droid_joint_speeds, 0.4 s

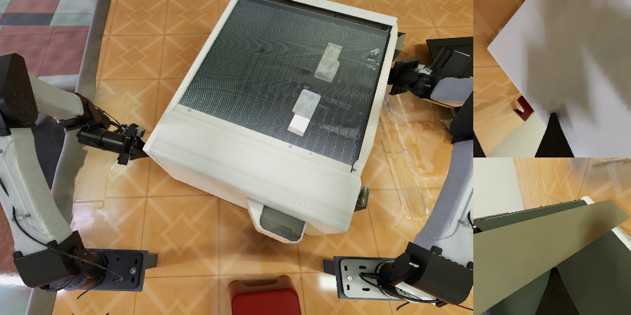R joints -24 162 113 10 -39 70, 622 -468 251, 80 34 -50, -51 -7 -86, 0. L joints 18 150 80 -54 53 4, 314 272 226, -8 -86 -50, 56 -45 69, 0. Camera 54 0 887, 36 2 -93, 3 -100 -1

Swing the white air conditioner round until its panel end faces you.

[0.05, 0.03, 0.04, 0.05, 0.22, 0.01, 1.00, -0.10, -0.03, -0.11, -0.05, 0.18, -0.02, 1.00]
